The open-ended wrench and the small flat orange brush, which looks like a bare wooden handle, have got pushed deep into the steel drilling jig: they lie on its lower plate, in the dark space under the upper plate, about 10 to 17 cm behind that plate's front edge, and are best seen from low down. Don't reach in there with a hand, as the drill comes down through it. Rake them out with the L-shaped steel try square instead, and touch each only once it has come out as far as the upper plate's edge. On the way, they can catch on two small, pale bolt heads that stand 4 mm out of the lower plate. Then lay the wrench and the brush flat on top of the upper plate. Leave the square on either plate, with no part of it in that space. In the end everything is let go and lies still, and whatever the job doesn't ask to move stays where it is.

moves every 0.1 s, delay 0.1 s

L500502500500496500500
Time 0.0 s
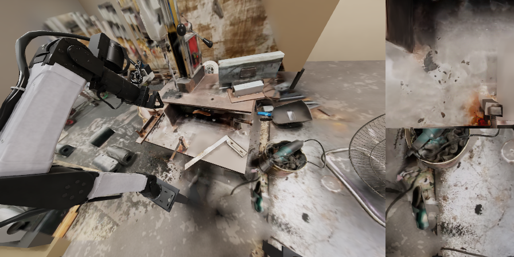C550 R605567266527587541588495454092 L442564341517588544591504458092

L500503500499492500500
L509510498499484499500
L520515495500479497500
L535524490499474496500
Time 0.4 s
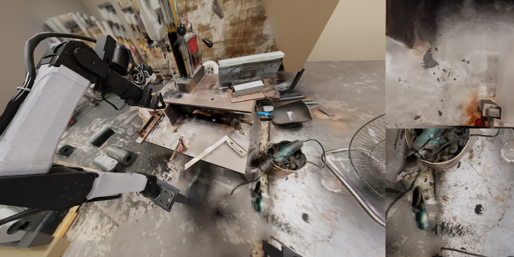C550 R605567266527587541588495454092 L443565341514589544593504463092

L542527487500469494500
L549530486500468494500
L550533486500467493500
L553537487499467494494
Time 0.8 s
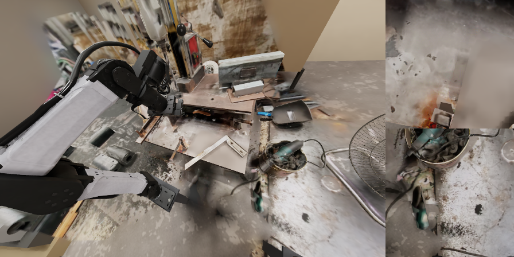C550 R605567266527587541588495454092 L463577335508590543598500482092

L554540487498468495494
L555539487498468495495
L556539486498469494500
L559535487499469493500
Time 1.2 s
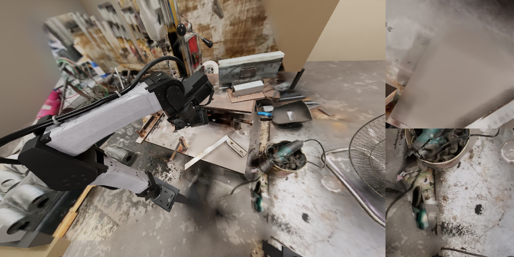C550 R605567266527587541588495454092 L483592329498592538600500507085

L563529488500470491500
L565528488501471491500
L564530486500472492500
L562531485499473494495
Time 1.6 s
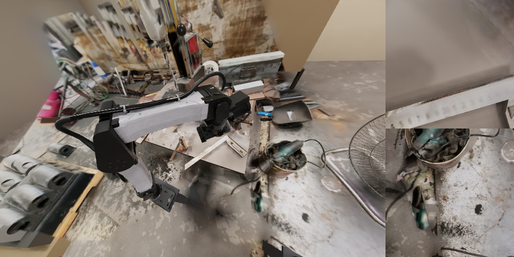C550 R605567266527587541588495454092 L504606323491594534595498532085

L561532485499474494495
L555527487499479494500
L547523488499484495500
L532513492500490496500
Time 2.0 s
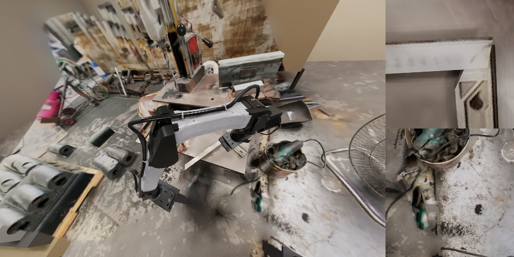C550 R605567266527587541588495454092 L522618319485594530586498551080

L522506495500494497500
L512500497500497497500
L509498499500498497500
L507499498
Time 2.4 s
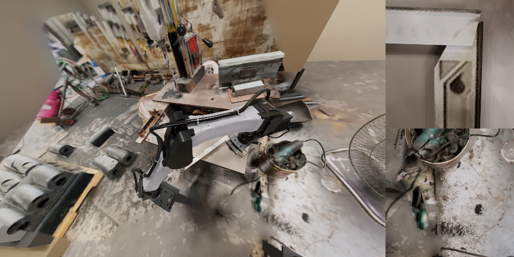C550 R605567266527587541588495454092 L528621318484595528582497557080

L507499499
L506499499
L506499499
L505500498
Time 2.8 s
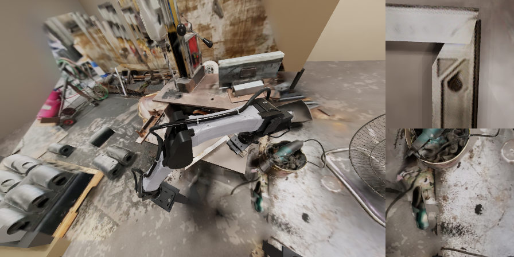C550 R605567266527587541588495454092 L528620318485595528582496557080

L503501498
L501501498
hold
hold
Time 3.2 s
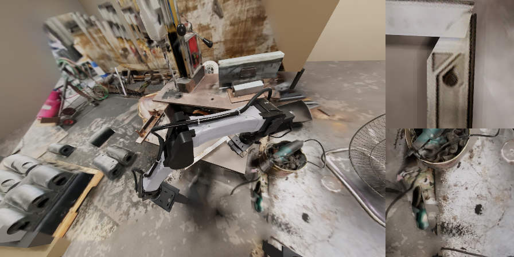C550 R605567266527587541588495454092 L529621318486595528582495558080

hold
L501504500500500501500
L502509499499500502500
L504519499498500505500
L504525499498500506500
L505526499498500505500
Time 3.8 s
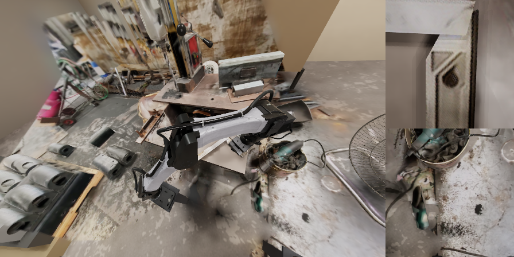C550 R605567266527587541588495454092 L530624318482595527582499558080

L503516499499500503500
L502510499
L501508500500500500500
L501510500
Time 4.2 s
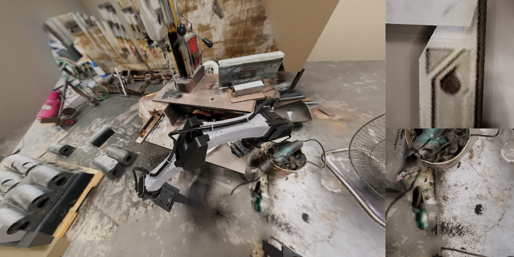C550 R605567266527587541588495454092 L531630317478594525582503558080

L499513499
L498515499
L495515499499500503500
L494515499499500504500
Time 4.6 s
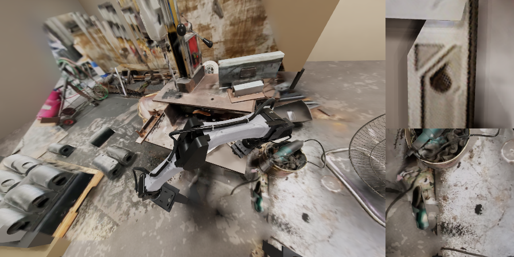C550 R605567266527587541588495454092 L532632318480594526582502558080

L494516499499500503500
L495515499
L494512498499500503500
L495509499
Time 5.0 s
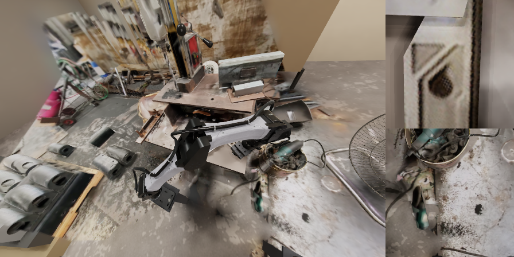C550 R605567266527587541588495454092 L532634318479594526582502558080

L495508499
L495508499
L496506499
L496505499
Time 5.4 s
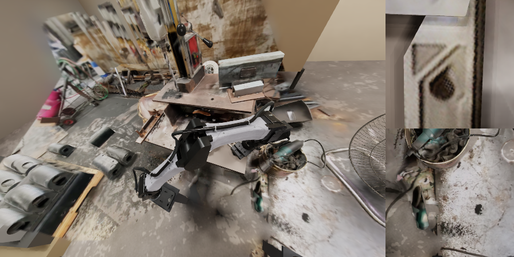C550 R605567266527587541588495454092 L532635318479594525582503558080

L496505499
L497503500
L498502500
L499502500
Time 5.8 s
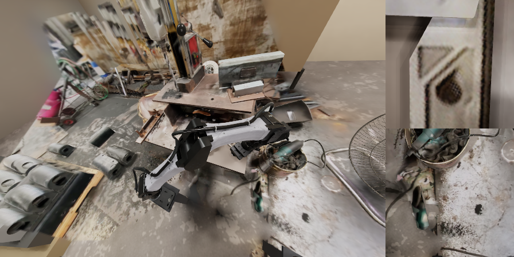C550 R605567266527587541588495454092 L531636317477594525582504558080

L498502500
L499502500500500500460
L499502500500500500460
L496501498499500501460
L498501498498500501460
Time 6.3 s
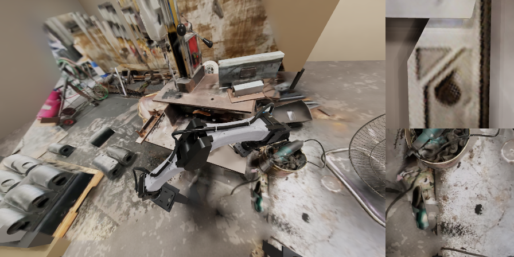C550 R605567266527587541588495454092 L531636318478594527582503558039

L499501499498500501465
L500501499498500500465
L501501499498500500465
hold
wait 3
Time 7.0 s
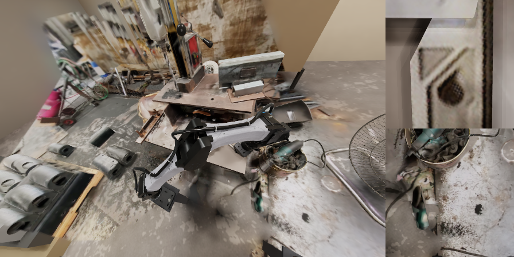C550 R605567266527587541588495454092 L531636318478594527582503557036

hold
hold
L501499499
L500497499
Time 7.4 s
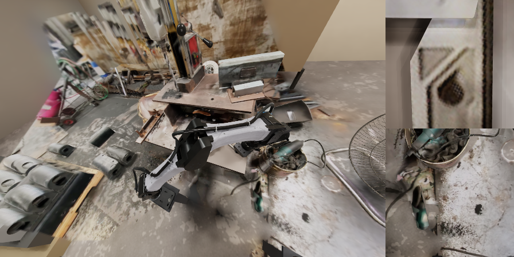C550 R605567266527587541588495454092 L531636317477594526582504557036

L498485498500499499490
L496474497
L491459496501497498490
L490444499504496495490
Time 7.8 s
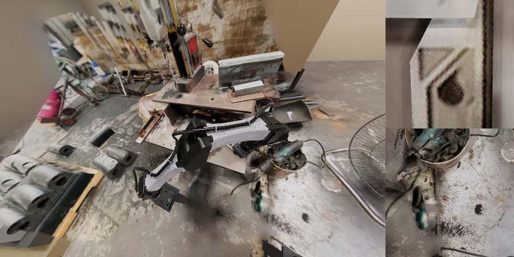C550 R605567266527587541588495454092 L529635315474594522581509557036

L485431504506496493490
L482418507508496490490
L487429509509497490490
L480443515508498492490
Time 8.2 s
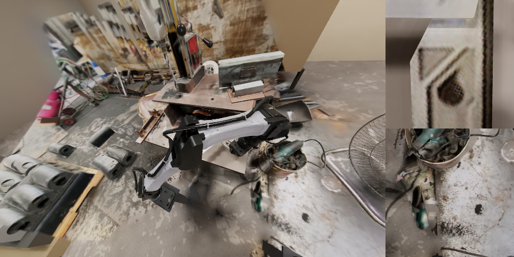C550 R605567266527587541588495454092 L523623313472594518580513559036

L471458521507498496490
L464461526507499498490
L463462532507501496490
L463465534508503495490
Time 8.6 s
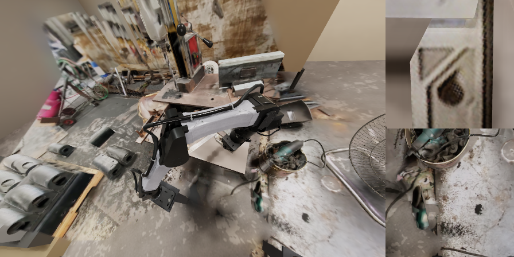C550 R605567266527587541588495454092 L515616316471594517578513562036

L460469535508505496490
L468473529508505497490
L467475529508505498490
L465477531508505498490
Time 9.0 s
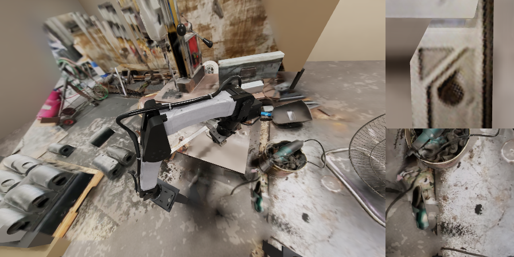C550 R605567266527587541588495454092 L506613322473595516578512561036

L458477534508505498490
L466476530509504498490
L466478529509504499490
L465483530510504499490
